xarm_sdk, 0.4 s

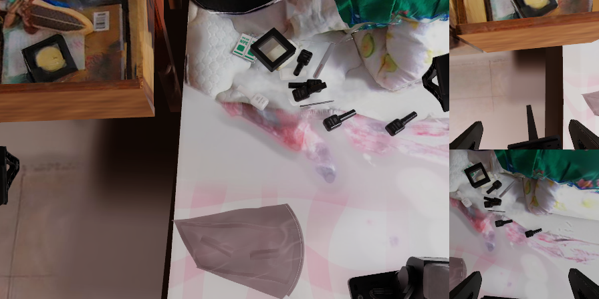R 285 -349 294, 42 3 -91, 14 -99 3, 92. L 253 302 283, 41 -8 -91, -19 -98 1, 92. Camera 67 7 815, 29 -4 -96, -15 -99 0
right.set_servo_cartesian([285.1, -349.5, 293.9, 177.8, -24.8, 9.0])
right.set_gripper_position(850)
left.set_servo_cartesian([252.8, 302.1, 283.4, 179.7, -24.5, -11.0])
left.set_gripper_position(850)

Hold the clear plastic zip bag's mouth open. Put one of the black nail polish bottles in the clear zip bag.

right.set_servo_cartesian([300.4, -330.9, 272.6, 174.9, -22.5, 25.0])
left.set_servo_cartesian([227.2, 242.1, 269.4, 180.5, -26.8, -24.7])
left.set_gripper_position(780)
